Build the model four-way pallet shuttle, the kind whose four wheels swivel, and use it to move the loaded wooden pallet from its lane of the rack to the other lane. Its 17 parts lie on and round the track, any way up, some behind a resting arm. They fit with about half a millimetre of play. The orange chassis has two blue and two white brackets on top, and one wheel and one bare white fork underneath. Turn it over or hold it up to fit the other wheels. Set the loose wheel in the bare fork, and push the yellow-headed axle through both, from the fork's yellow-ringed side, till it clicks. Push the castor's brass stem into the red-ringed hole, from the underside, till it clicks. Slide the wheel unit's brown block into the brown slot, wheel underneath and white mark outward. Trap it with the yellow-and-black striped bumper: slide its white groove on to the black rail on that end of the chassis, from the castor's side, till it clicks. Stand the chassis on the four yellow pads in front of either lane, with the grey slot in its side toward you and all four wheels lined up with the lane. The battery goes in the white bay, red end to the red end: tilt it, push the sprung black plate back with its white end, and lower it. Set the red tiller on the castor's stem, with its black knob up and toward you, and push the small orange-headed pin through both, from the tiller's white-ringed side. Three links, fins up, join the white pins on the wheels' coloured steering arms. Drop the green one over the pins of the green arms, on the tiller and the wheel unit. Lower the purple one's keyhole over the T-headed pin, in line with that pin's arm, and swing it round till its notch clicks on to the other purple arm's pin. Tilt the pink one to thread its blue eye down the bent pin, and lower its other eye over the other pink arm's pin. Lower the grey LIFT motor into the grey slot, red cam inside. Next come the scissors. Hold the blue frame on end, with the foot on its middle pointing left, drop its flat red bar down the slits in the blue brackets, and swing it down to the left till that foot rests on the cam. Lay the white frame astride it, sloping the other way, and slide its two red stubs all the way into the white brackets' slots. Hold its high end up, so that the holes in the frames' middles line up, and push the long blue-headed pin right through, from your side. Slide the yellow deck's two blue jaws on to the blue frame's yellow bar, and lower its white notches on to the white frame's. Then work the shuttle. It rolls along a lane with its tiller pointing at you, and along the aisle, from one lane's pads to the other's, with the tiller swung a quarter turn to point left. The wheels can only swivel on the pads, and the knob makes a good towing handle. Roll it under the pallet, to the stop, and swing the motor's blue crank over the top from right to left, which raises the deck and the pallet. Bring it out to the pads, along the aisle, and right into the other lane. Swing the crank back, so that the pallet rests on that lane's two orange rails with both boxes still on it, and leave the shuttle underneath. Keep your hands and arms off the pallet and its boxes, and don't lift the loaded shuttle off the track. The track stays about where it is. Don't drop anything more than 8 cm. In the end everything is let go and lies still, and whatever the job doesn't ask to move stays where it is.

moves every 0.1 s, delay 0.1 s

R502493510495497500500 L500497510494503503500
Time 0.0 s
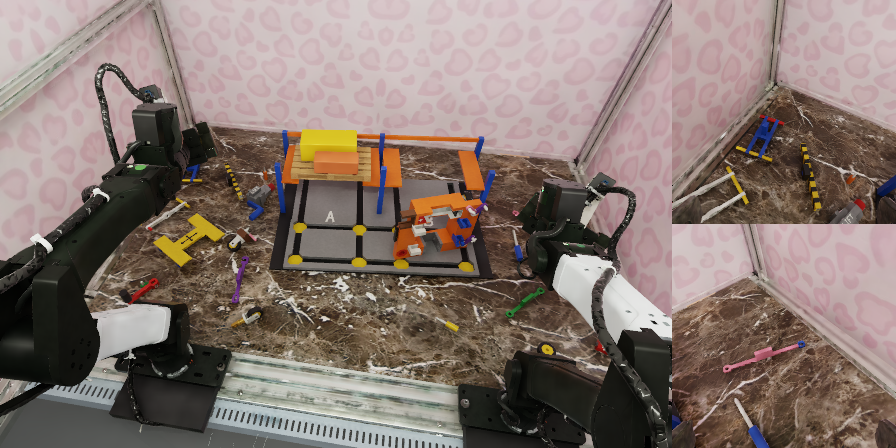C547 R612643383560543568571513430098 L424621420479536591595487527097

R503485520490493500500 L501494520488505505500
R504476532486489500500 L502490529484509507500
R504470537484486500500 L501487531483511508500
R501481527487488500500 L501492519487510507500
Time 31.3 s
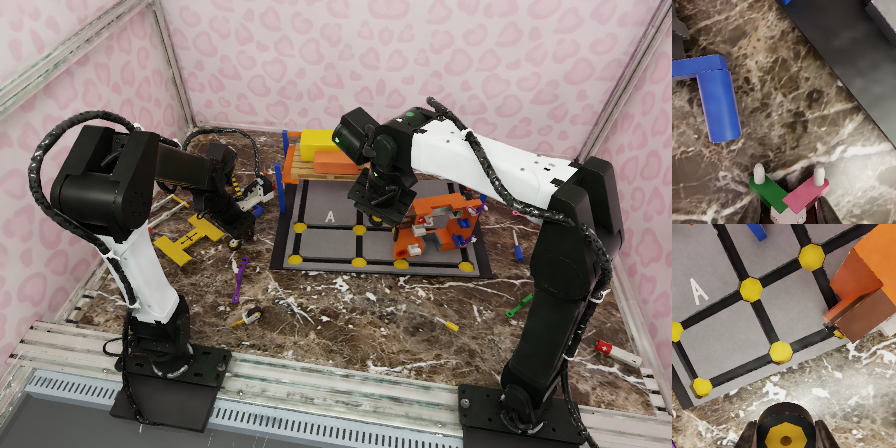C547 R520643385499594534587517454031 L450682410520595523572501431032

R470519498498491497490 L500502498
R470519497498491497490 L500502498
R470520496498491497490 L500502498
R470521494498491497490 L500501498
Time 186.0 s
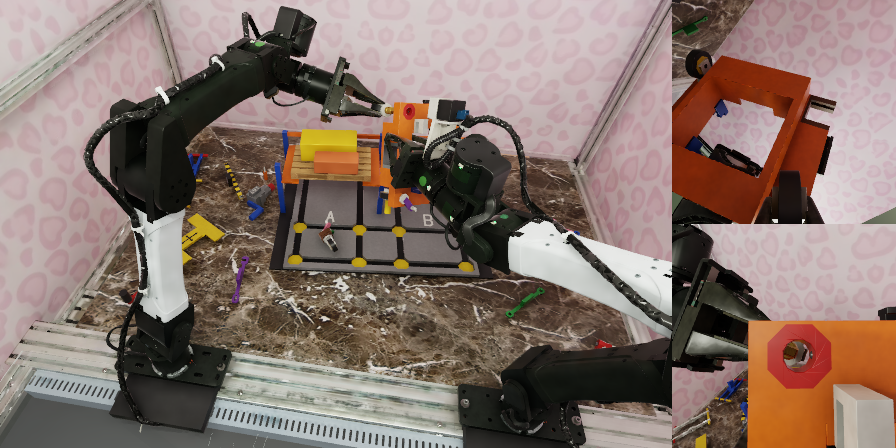C547 R526604397455499590585530543031 L522600411595526480532431565017

hold
hold
L502498498
L504498495
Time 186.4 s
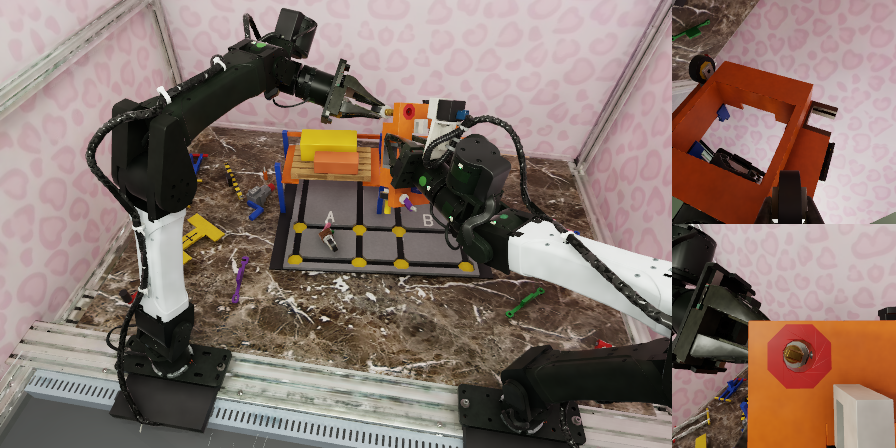C547 R526604397455499590585530543031 L522601411594527481533432566017

L503498495
L503497495
L503496494
L503495492
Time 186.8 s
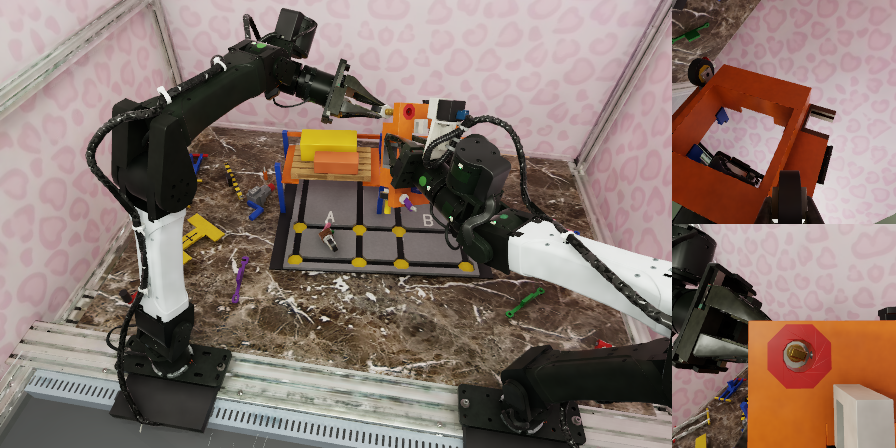C547 R526604397455499590585530543031 L522601412595527482532432566017

L504495491
L503495491
L502494491
L501494492
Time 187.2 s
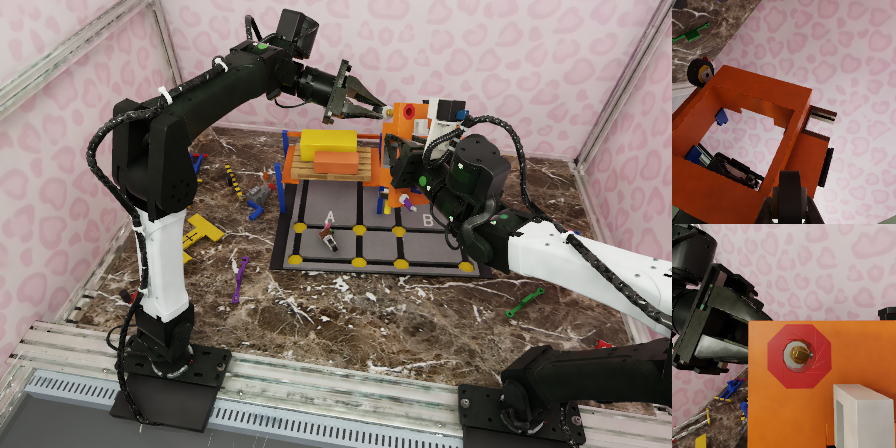C547 R526604397455499590585530543031 L523601412595527482532432566017

L501494492
L501494492
L501493493
L500491494
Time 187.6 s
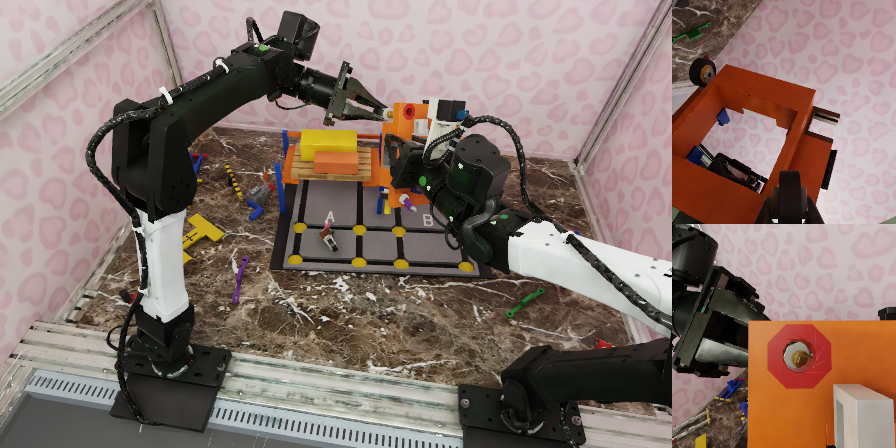C547 R526604397455499590585530543031 L524602411594527482532433567017

L499493497
L499497499
hold
L501502501
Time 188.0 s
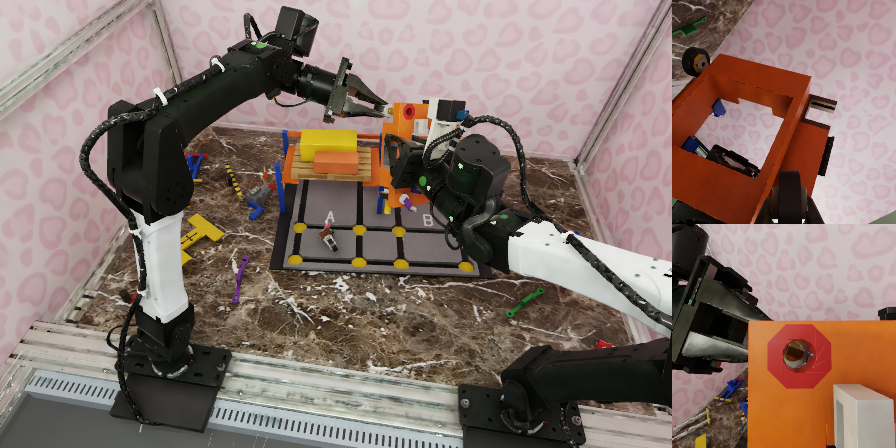C547 R526604397455499590585530543031 L523599410595526482532431566017

L501502501
L500502501
L500502501
L500502501
L501502501
L500502501
L500502501
L500502501
L501502500
hold
L500502501
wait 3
L500502499
L500502499
L500501498
L501501498
L501500497
L501500497
L502499497
L502498496
L502498496
L502498497
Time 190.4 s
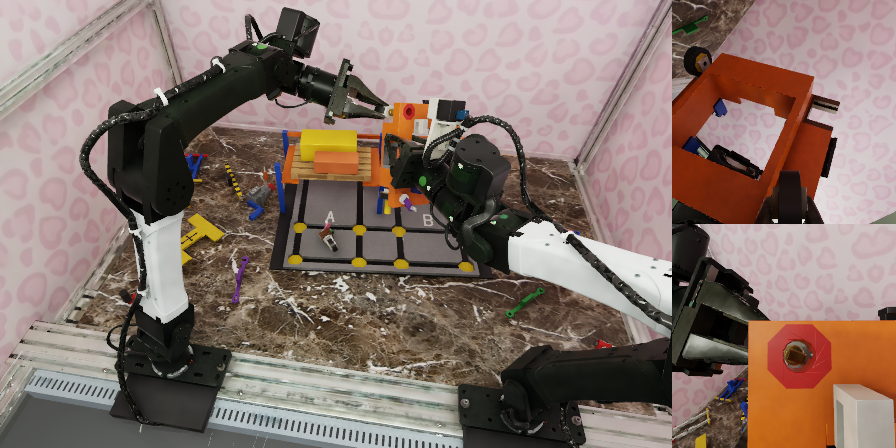C547 R526604397455499590585530543031 L524599409595527481532432566017

L501497497
L501497497
L501497498
L501497498
L500496498
L500496498
L500496498
L499495498
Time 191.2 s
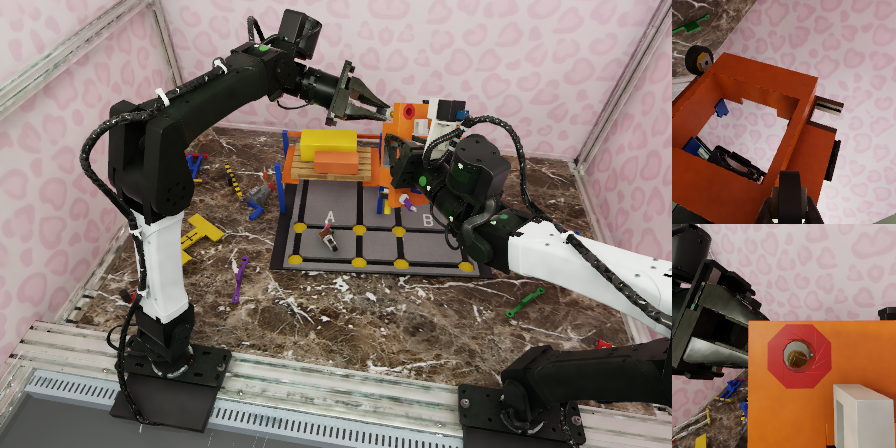C547 R526604397455499590585530543031 L524600409594527481533433567017

L499494498
L499494498
L499495498
L499496498
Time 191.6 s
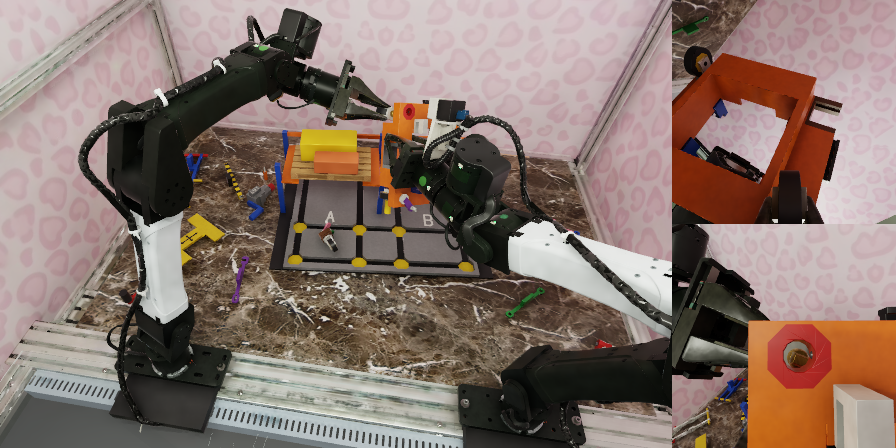C547 R526604397456499590585530543031 L524600409595527482532432566017

L499497498
L500497498
L500498498
L500498498
L500498498
L500498498
L500498498
L500498498
L500498498
L500499498
L500499499
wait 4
L499498499
L498497499
L497497500
L496497501
L495496501
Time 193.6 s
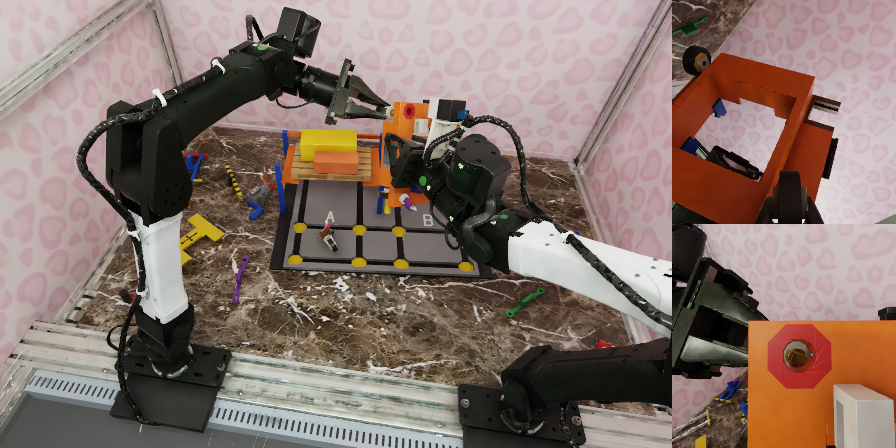C547 R526604397456499590585530543031 L524599408595527482532432566017

L495496502
L496496502
L496496501
L496496502
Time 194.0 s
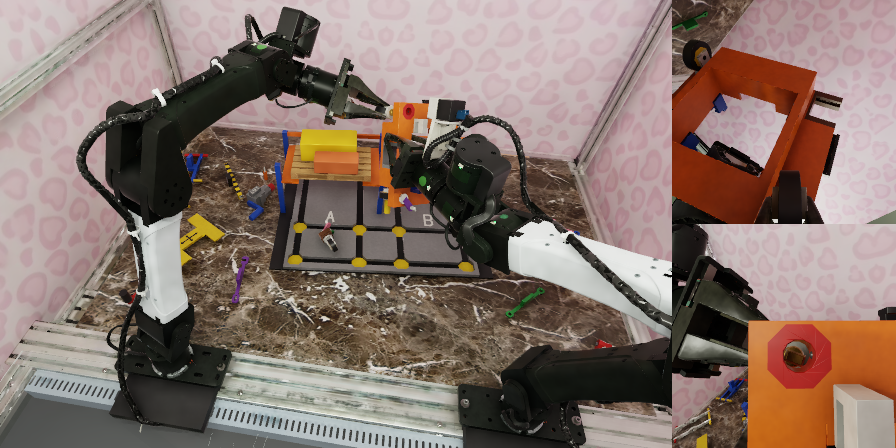C547 R526604396455499589585530543031 L524599408595526481532432566017

L497496502
L499497500
L502499499
L503500499
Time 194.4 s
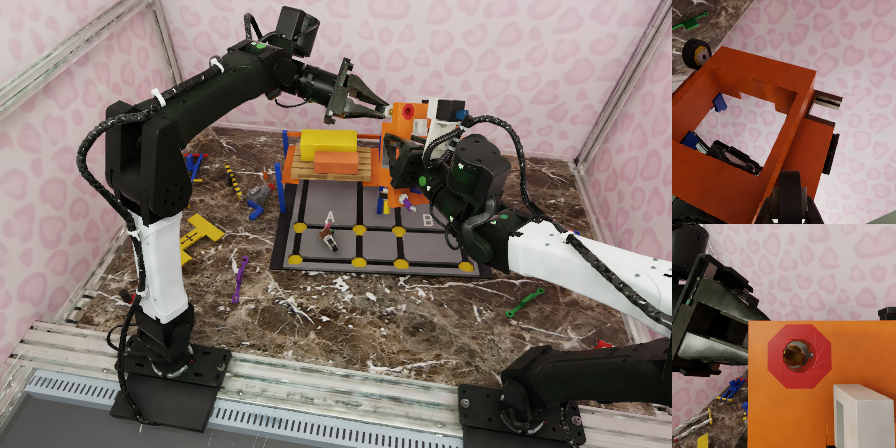C547 R526604396455499589585530544031 L524598408595526481532432566017

L502501501
L502501501
L502501501
L502501501
L502501501
L502501501
L501501501
L500502502
L499503502
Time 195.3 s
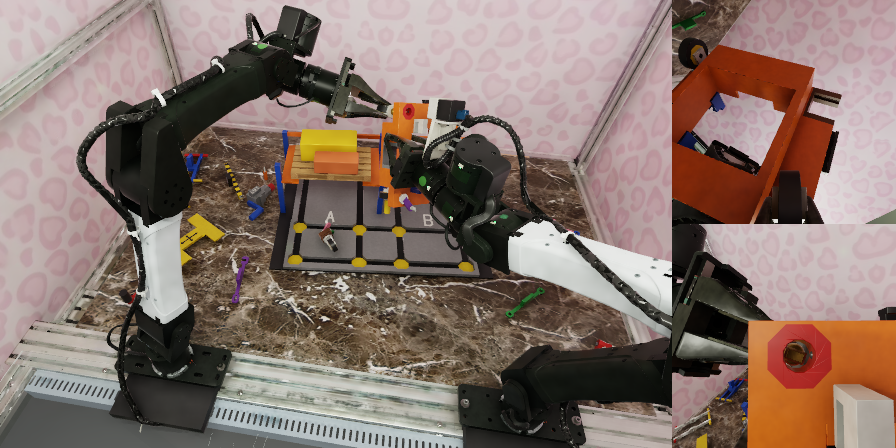C547 R526604396455499589585530543031 L524598408595526481532431565017

L499503503
L499503502
L499503502
L499502502
L499502502
L499502502
L499501502
hold
L502500498
L504499496
L504497495
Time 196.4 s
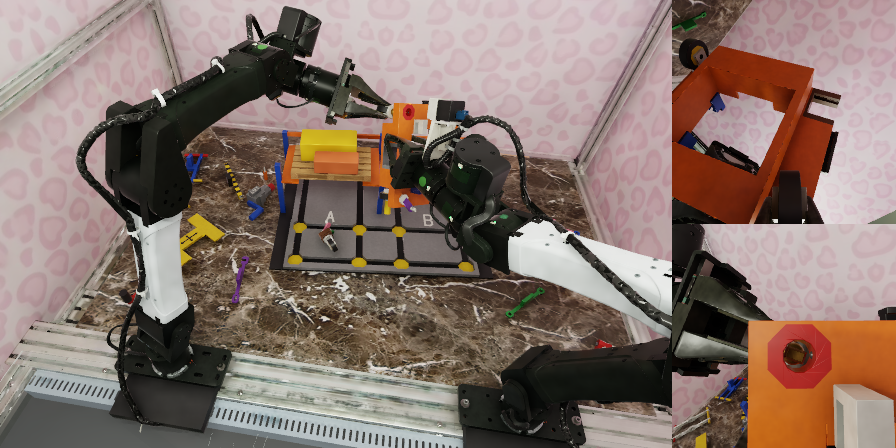C547 R526604397455499590585530543031 L524598408595526481532432566017

L505496493
L506495492
L507495491
L507494491
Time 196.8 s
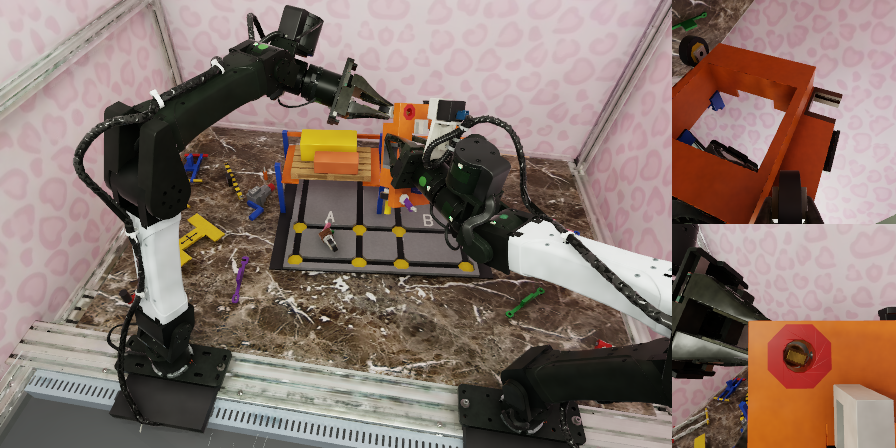C547 R526604397456499590585530542031 L525598406595527482532432566017

L507494491
L507495490
R499499499 L507494490500503499490
R498499499 L507494490500503499490
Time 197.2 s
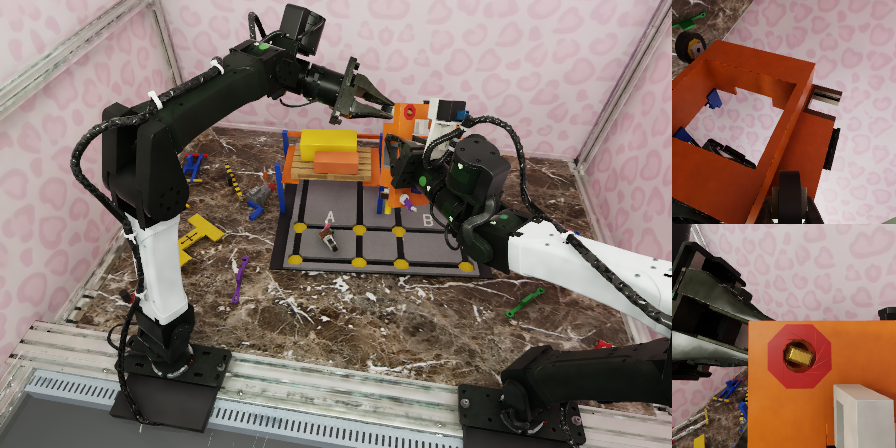C547 R526604397456499590586530542031 L526597405595528484531432567017

R499499499 L506495491500503499490
L505495492
L505495492
L505495492
R499499499 L505495492
L503496494
L501497497
L499498500500501499490
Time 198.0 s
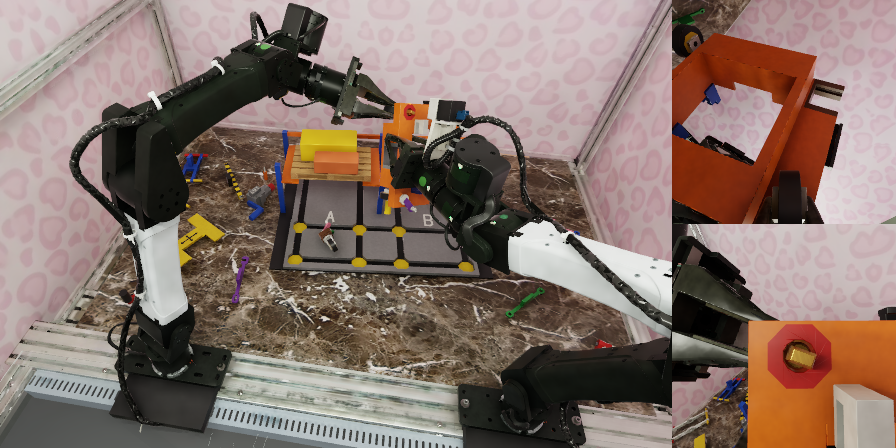C547 R526604397456499590585530542031 L527596404595528483532432566017

hold
hold
hold
hold
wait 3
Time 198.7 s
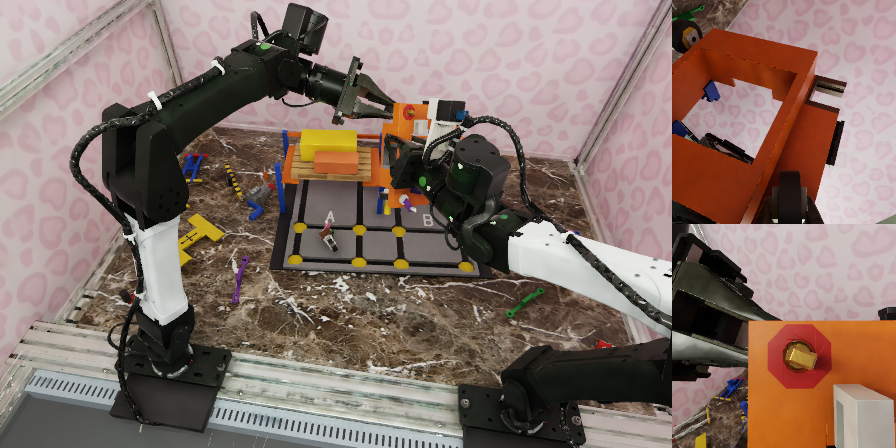C547 R526604397455499589585530543031 L527596404595527482532432566017

hold
hold
L501500501500500500514
L501500501500500500508
L501500501500500500506
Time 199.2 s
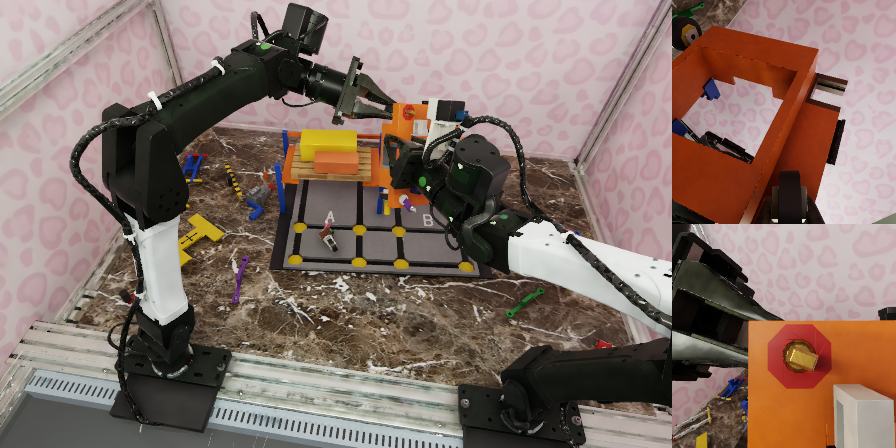C547 R526604396455499589585530543031 L527596403595527481532432566022

L501501503
L501502503
L501503503
L501504503
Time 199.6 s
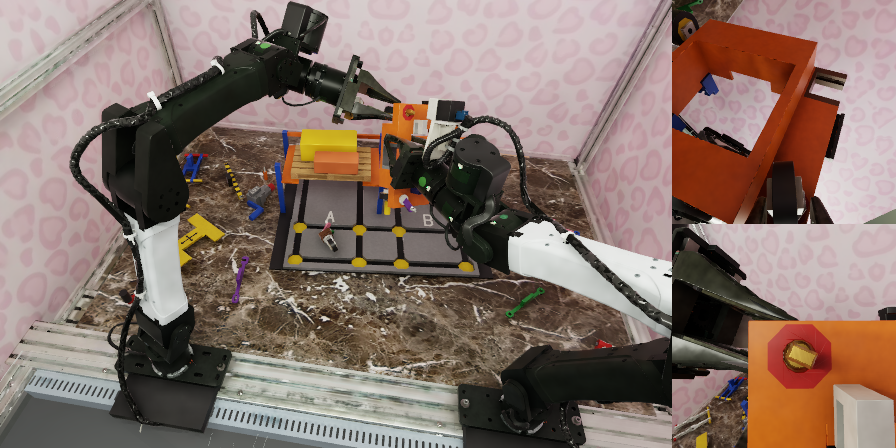C547 R526604396455499589585530543031 L527595403595526480532432566025

L492502505
L485500506
L483499505
L482497503
L484496499
L485494497
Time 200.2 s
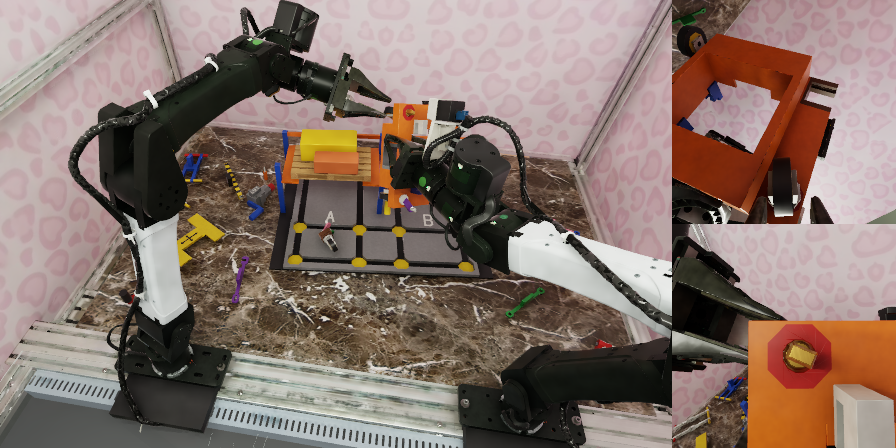C547 R526604397455499589585530543031 L523595406595527483531433567025

L486494496
L487494496
L487493495
L487493495
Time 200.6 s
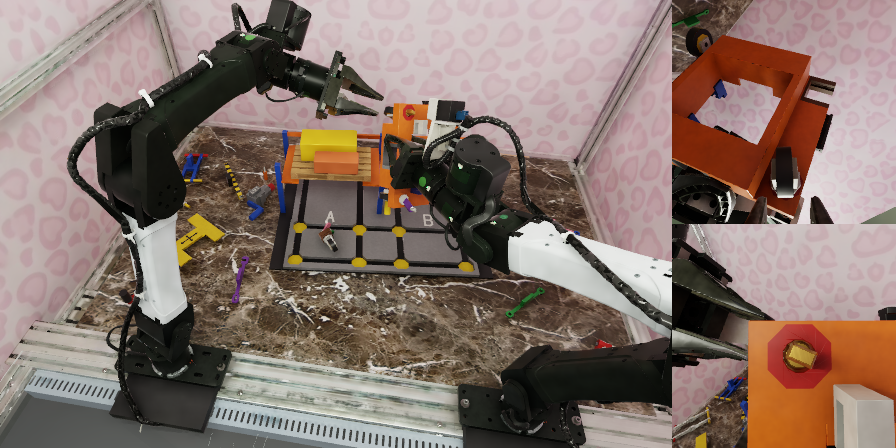C547 R526604397455499589585530543031 L520595407595527482532433567025

L489493495
L492495495
L494495494
L495496495
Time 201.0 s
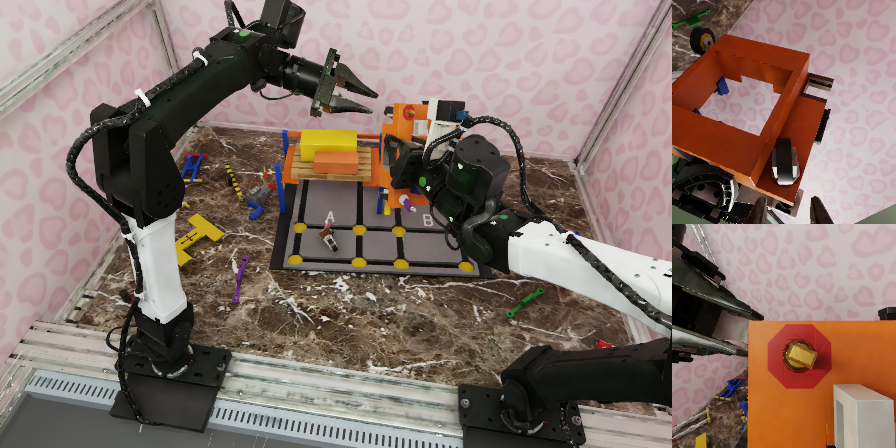C547 R526604397455499589585530543031 L518594407595527482532433567025

L496496495
L496496495
L497496496
L497497497
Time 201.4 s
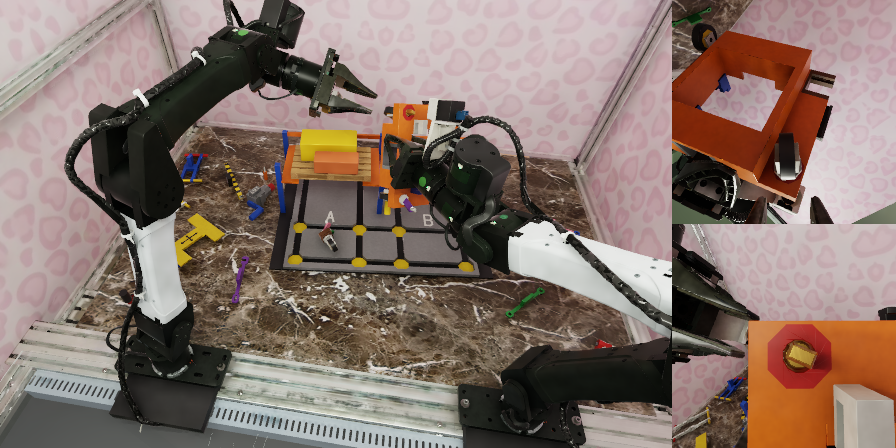C547 R526604397455499589585530543031 L517593406595527482532432566025

hold
hold
L501502501
L501502501
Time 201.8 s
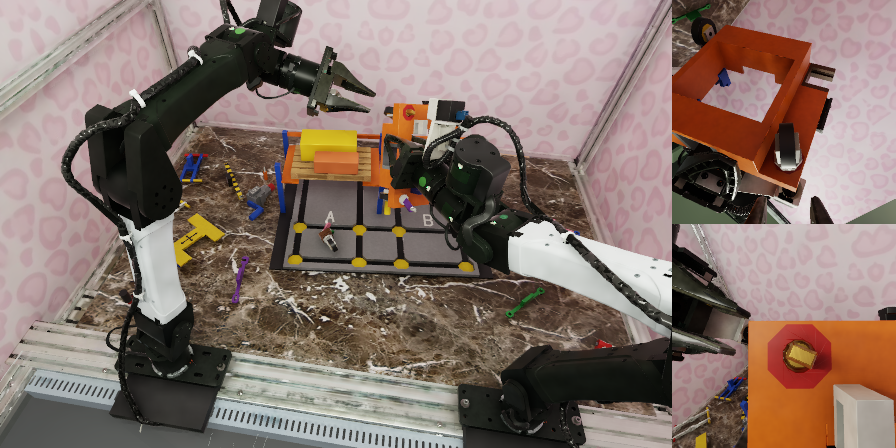C547 R526604396455499589585530543031 L517593406595526481532432566025

L501502501
L501502501
L501502501
L501502501
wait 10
R499503508492502502490 L497508496508500502540
R497507515485503504490 L494515491516501502540
R497509521478505507490 L490521487522501504539
R496511524474507508490 L486519487528501504519
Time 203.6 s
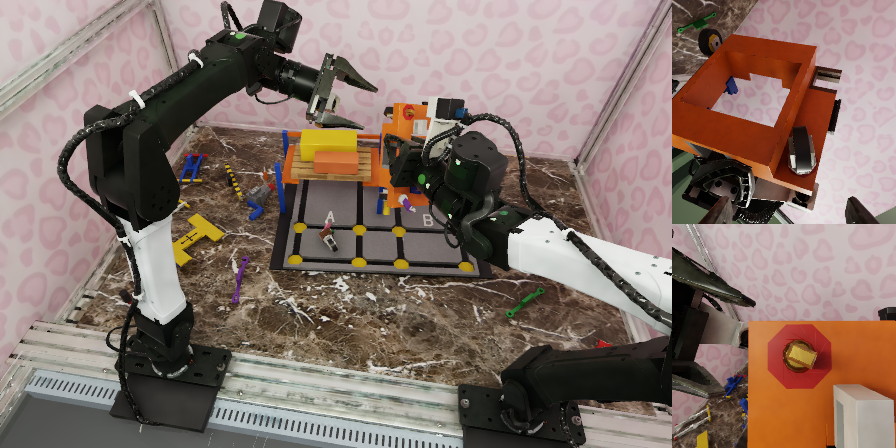C547 R525605398456504590585534540031 L516597405594529482534430563068

R499518522472509508490 L485517487531502504510
R501525519470510507490 L485519487533503505500
R504531516469511507490 L485523488532504506500
R506534514469513507490 L485525489532505507500
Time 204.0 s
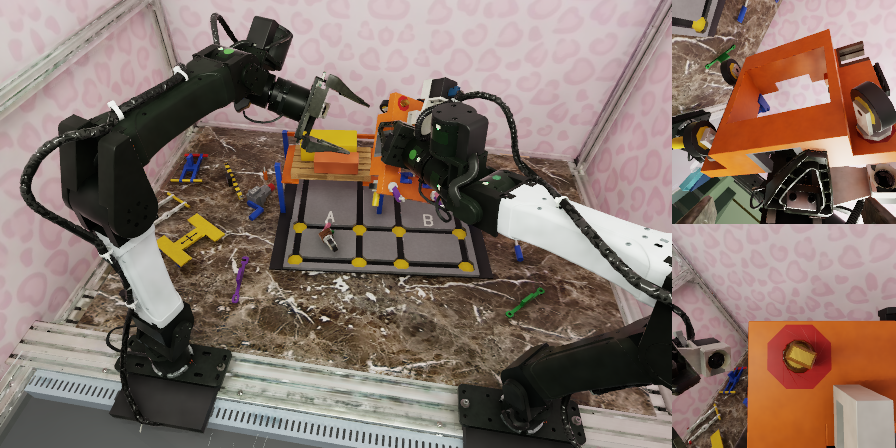C547 R524606404461520590584548525031 L511603400592537488538418543081

R508536511469515506490 L484527490532506507500
R510538508470516506490 L483528490532506508500
R512540506471517505490 L484529491532507508500
R515542504471519505490 L485529493532507508500
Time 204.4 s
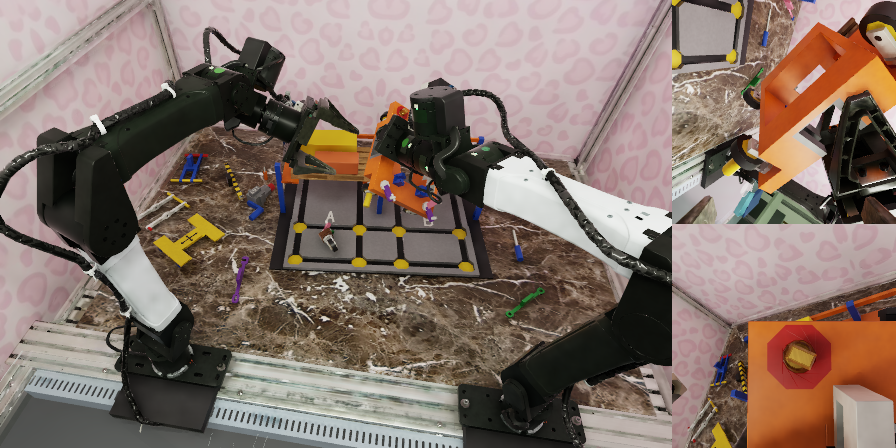C547 R524613408469540586582558503031 L506612395589546493546413519081

R516542502472520504490 L488531498532508507500
R517542500472521503490 L489533502532508507500
R519541496473522502490 L493534509533508506500
R521541494474523501490 L496535513533508506500
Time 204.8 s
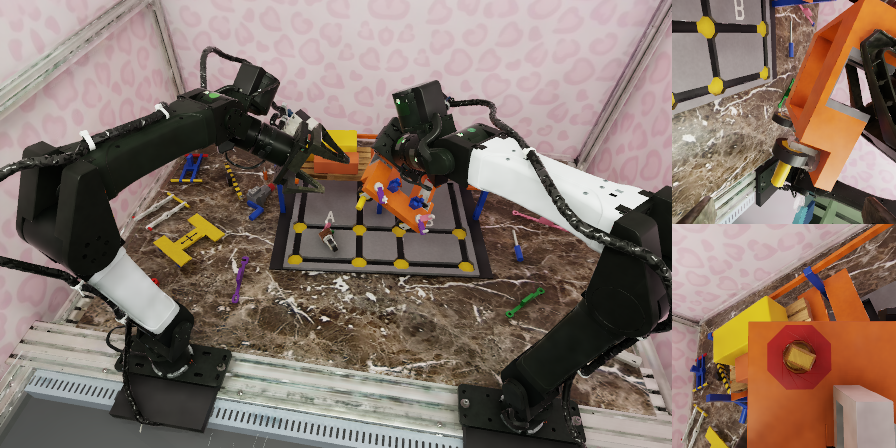C547 R526622410479558579577560477031 L501623392585553499553415493081

R524540491474525500490 L499534517534508505500
R526540489474526499490 L500534520535508504500
R528538486475527497490 L500533520536508503500
R530537483475527496490 L500532521536508503500
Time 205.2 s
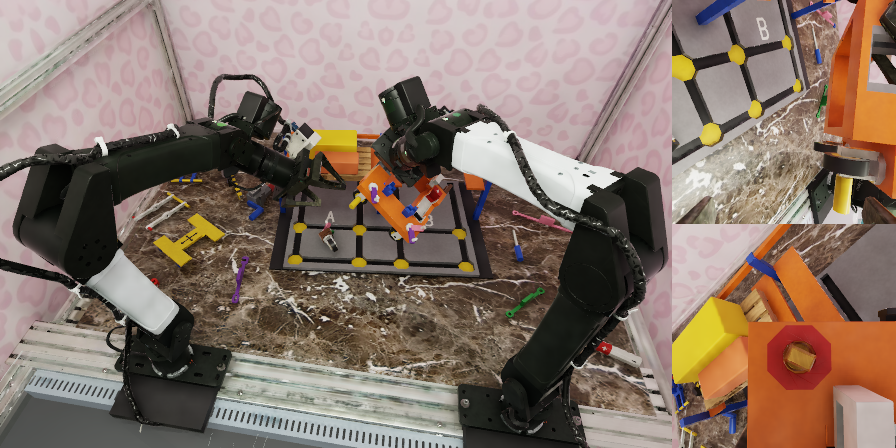C547 R529630411490571569567556452031 L500636394582557506556423468081

R532536480475528494490 L500530520536507503500
R533535478475528492490 L500528520536507504500
R535534474476529490490 L498529518535507504500
R537532471476529489490 L497529517535507505500
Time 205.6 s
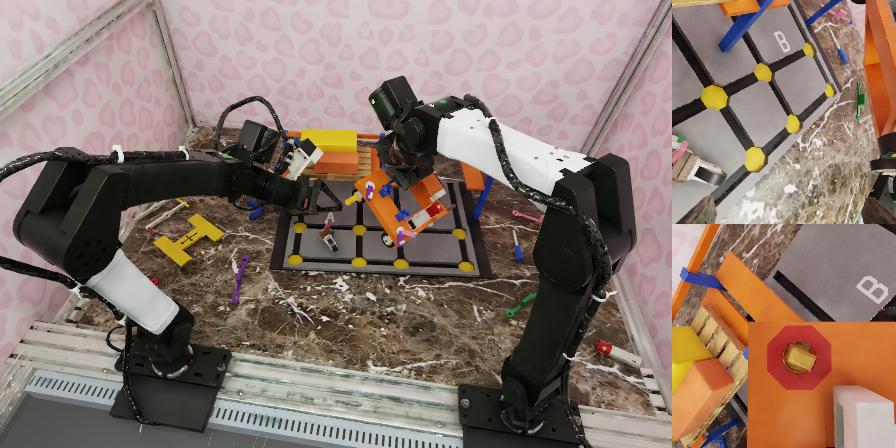C547 R532636410502582558553548430031 L499648397580558515555437445081

R539530467476530487490 L495529514535506506500
R541526466476530485490 L494527513535506506500
R541523465477529484490 L493523510535506506500
R540520463478526483490 L492519510534505506500
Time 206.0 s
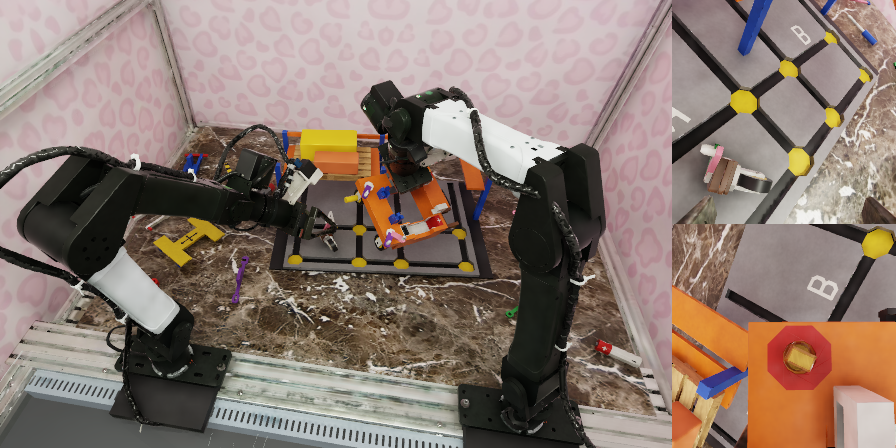C547 R537642409516588544535537414031 L496660397578557524553458427081

R537516464481520484490 L495510510528504504500
R532511466483514485490 L495506510525503504500
R528508470485509486490 L496504509523503504500
R525507473486506487490 L494506505521502504500
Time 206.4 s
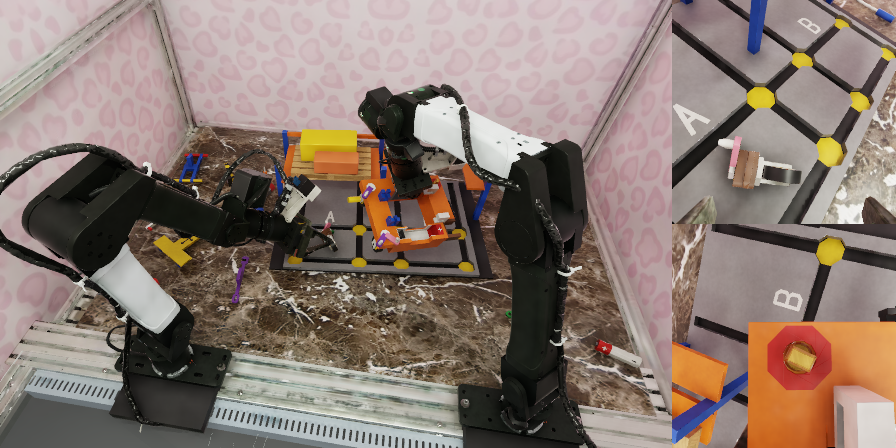C547 R540644406525590535522530407031 L494665396577555532551477417081

R524508474486505487490 L494507504518502504500
R524509474486504487490 L497502505514501503500
R522508475486503488490 L498500506513501503500
R520505476487502490490 L497501505513500503500
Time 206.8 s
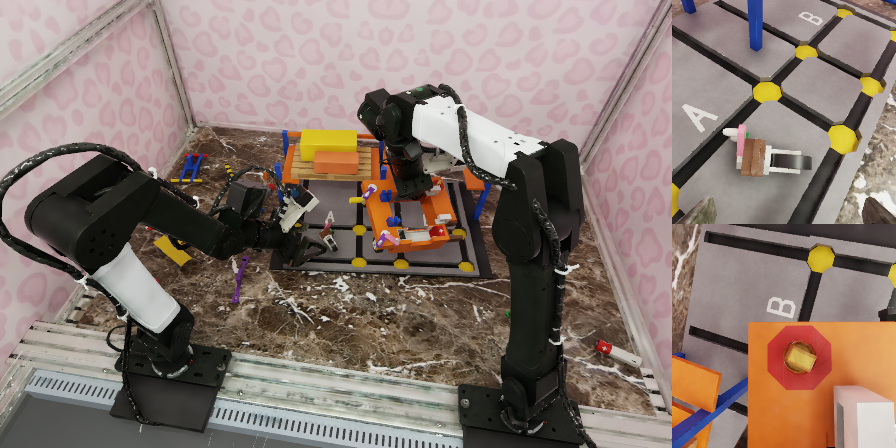C547 R542645406529590532520527406031 L492668396577553536549489414081

R517502477489501492490 L495505502513500504500
R513500479490500493490 L494506501512500504500
R510500482492500494490 L495503503511500503500
R508500485493499496490 L497500505509500502500
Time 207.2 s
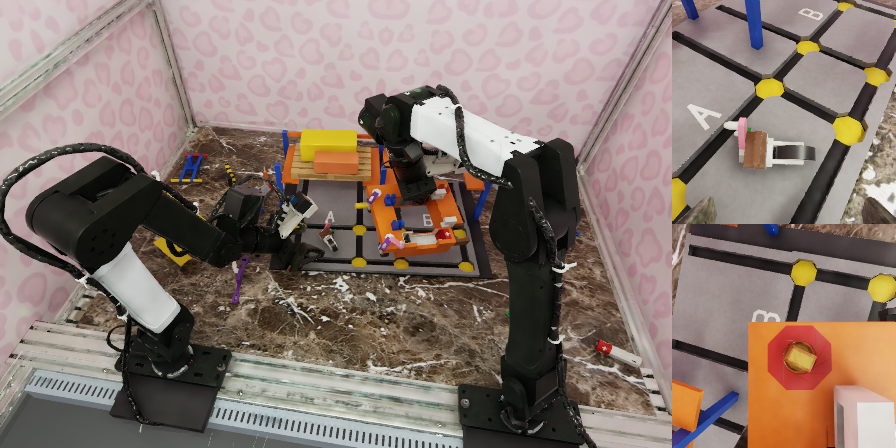C547 R545646403534590527519522404031 L490670394576552539548497412081

R506501488494499497490 L499498506507500501500
R504501492496499498490 L499499506505499501500
R502501494497499499490 L499499505504499501500
R501501497 L499500504504499501500
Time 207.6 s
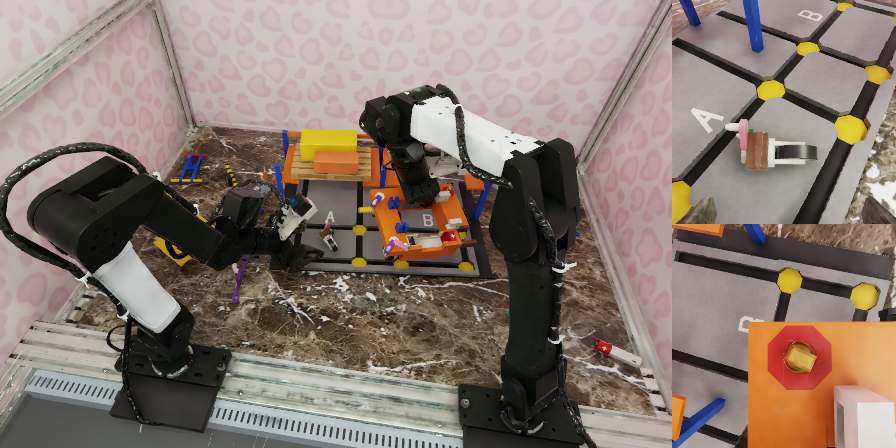C547 R546646401536590524519518404031 L490670395576551541547500412081

L499500504503499501500
L499500503
L499500501
hold
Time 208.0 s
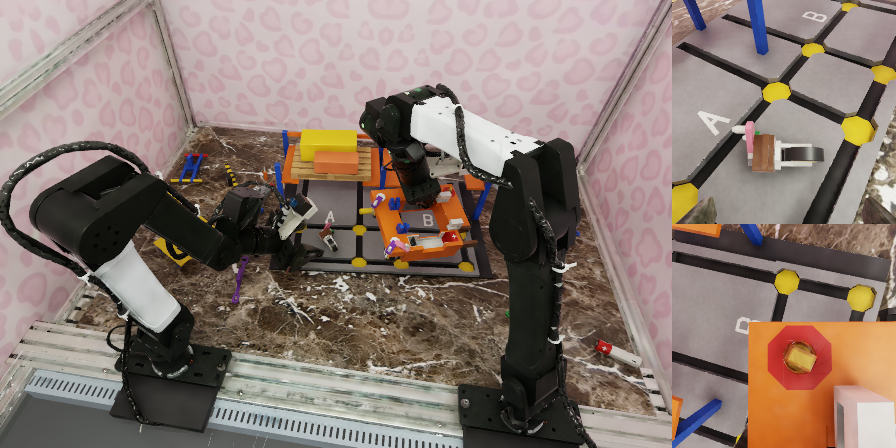C547 R547646400537590523520517403031 L490670396575551542548503412081

hold
hold
L508505505501500499500
L515510508
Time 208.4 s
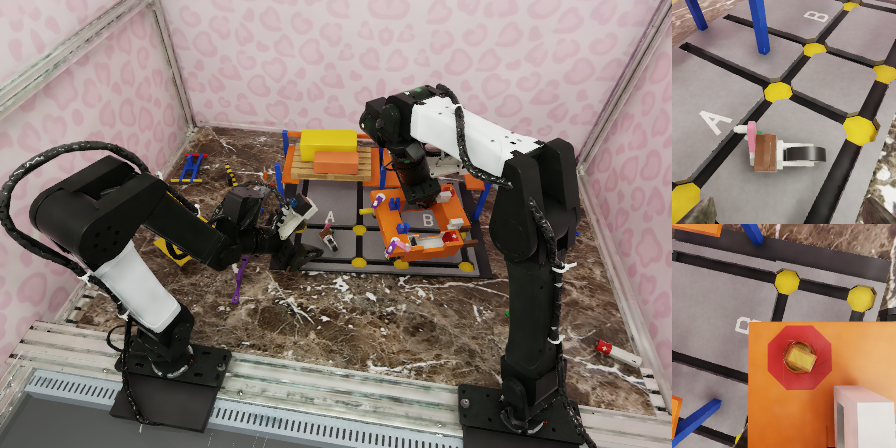C547 R547646400537590523520517404031 L490670396575550543548504412081

L516510509
L517501512502500497500
L518492517504499495500
L519493517504499495500
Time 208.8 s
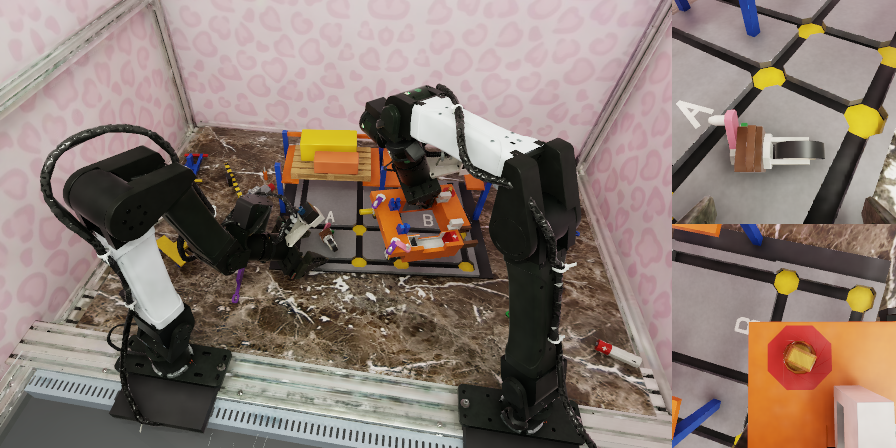C547 R547646400537590523520516404031 L493676396574553541546504412081

L515494512502499496500
L513494511502499496500
L512494510501498496500
L513496510501499497500
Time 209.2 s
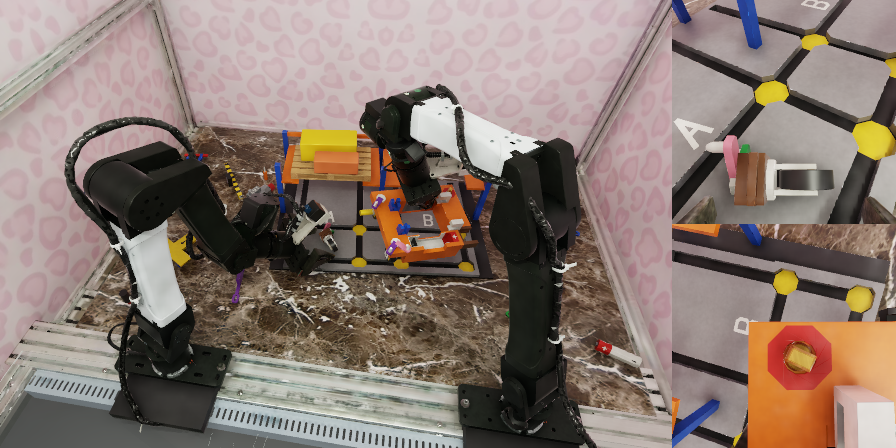C547 R547646400537590523520516403031 L496677399575551542546505412081

L511496509500499497500
L511496509500499497500
L511496509500499497500
L509497507
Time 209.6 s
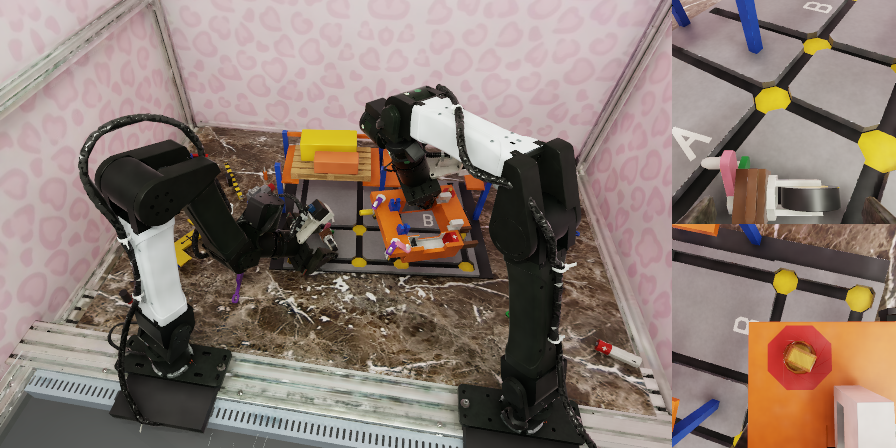C547 R547646400537590523520516403031 L498677400575551543547505412081

L508496506
L506494505
L506494505
L506494505
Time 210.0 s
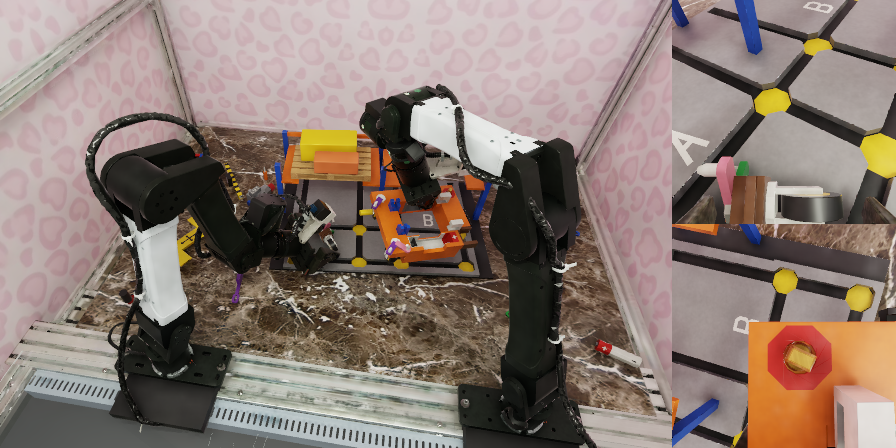C547 R547646400536590523520516403031 L499678401575550543547505412081

L506494505
L505496504
L502499502
hold
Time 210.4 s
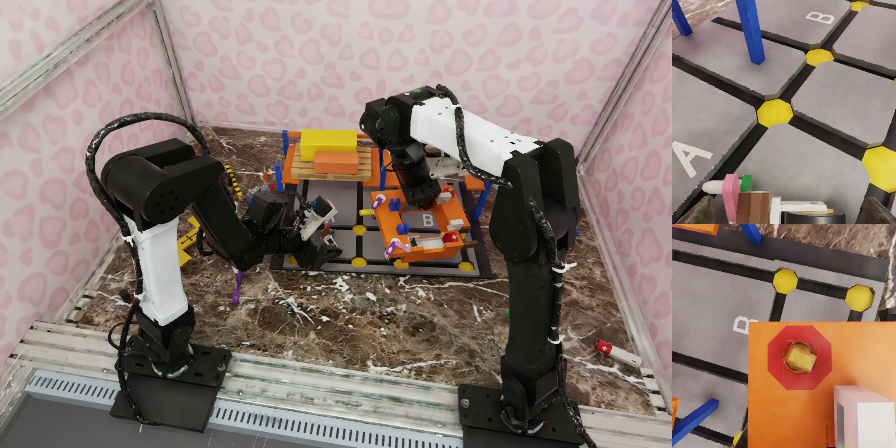C547 R547646400536590523520516403031 L500676402576549543547505412081

hold
hold
L500499500500500500460
L500500500500500500460
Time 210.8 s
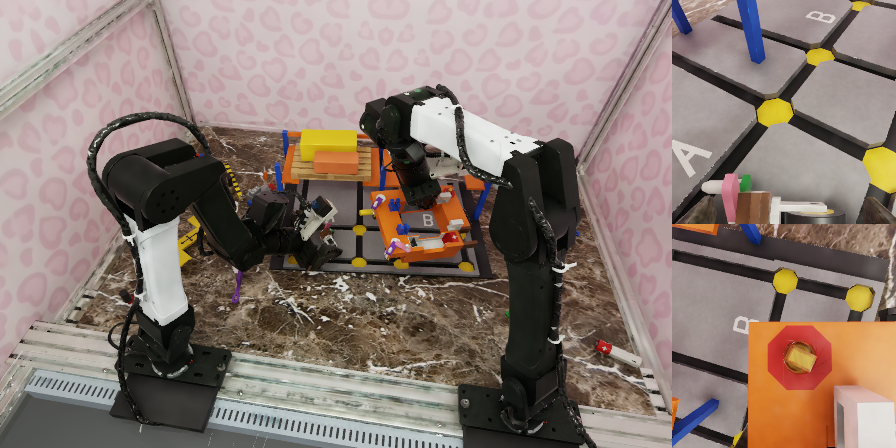C547 R547646400536590523520516403031 L500677402576549543548504412072

L500500500500500500460
L500500500500500500460
L500500500500500500460
L500500500500500500460
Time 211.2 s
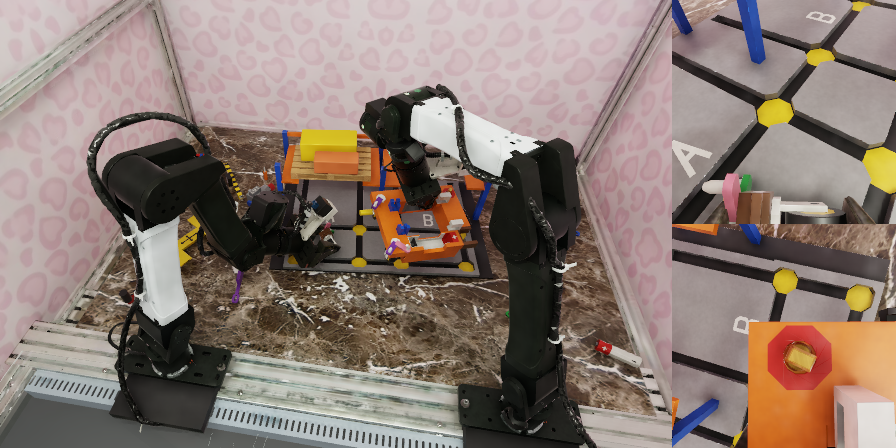C547 R547646400536590523520516403031 L500677402576549543548504412059

hold
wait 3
L500500500500500500516
L500500500500500500516
L500500500500500500514
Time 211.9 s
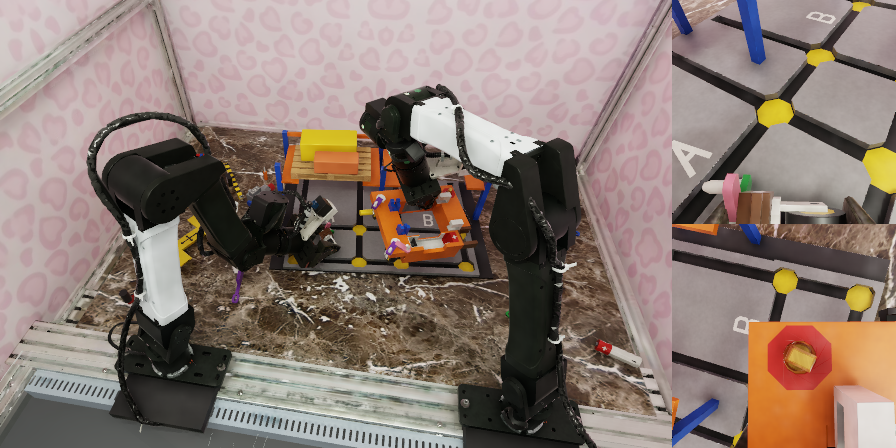C547 R547646400536590523520516403031 L500676402576549543548504412066

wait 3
L492496497
L486493495
L484492493
L483492490
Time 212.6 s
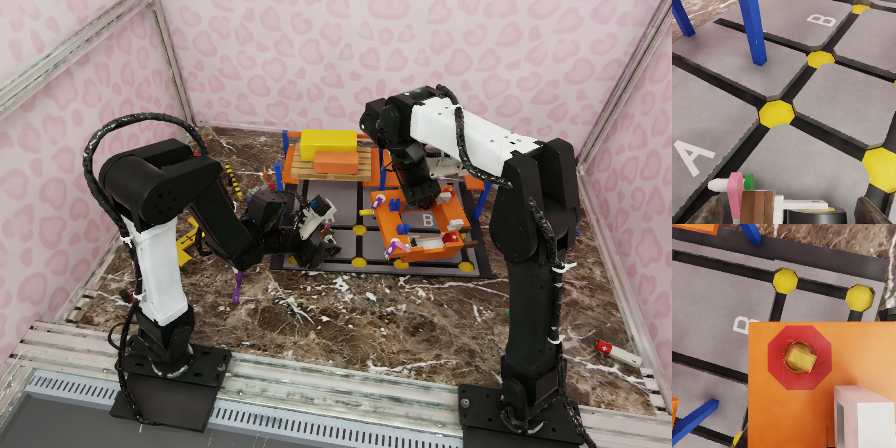C547 R547646400536590523520516403031 L499675402576548544548504412073

L485496488
L486499486498501502500
L486501487498501503500
L487501488498502503500
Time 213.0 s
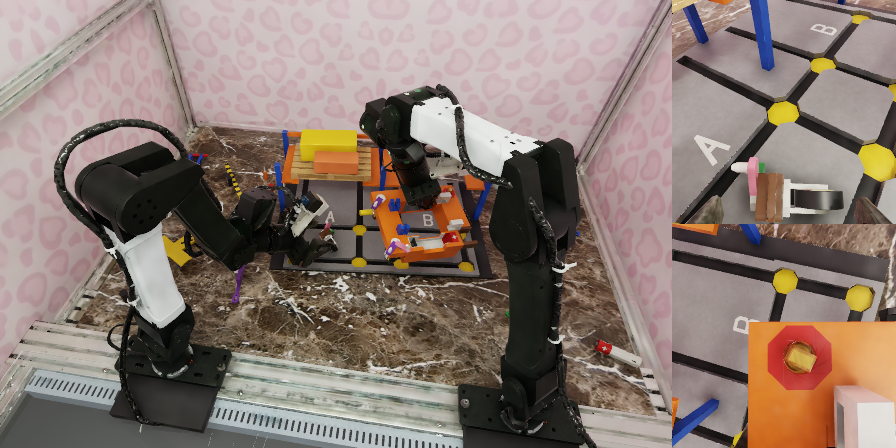C547 R547646400536590523520516403031 L496672401576547545549504413073

L487502489498502503500
L487502488498502502500
L489504488498502502500
L491505489499502502500
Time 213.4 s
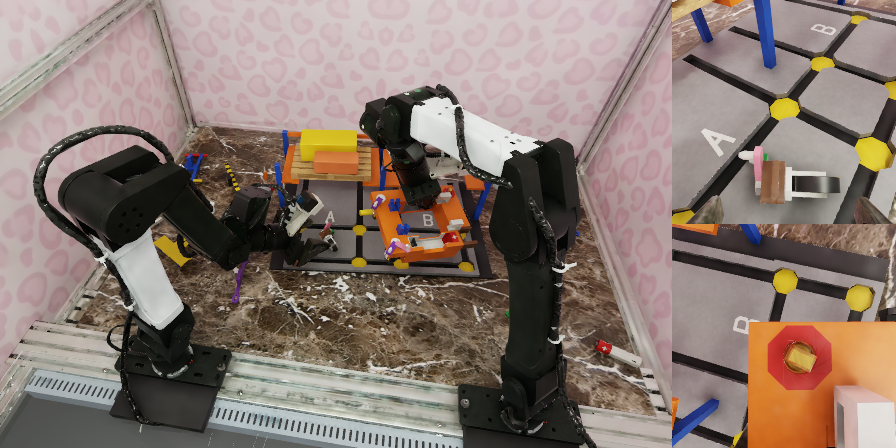C547 R547646400536590523520516403031 L494670400576547545549504413073

L494505491499502502500
L495505492499502502500
L495504493
L495504493
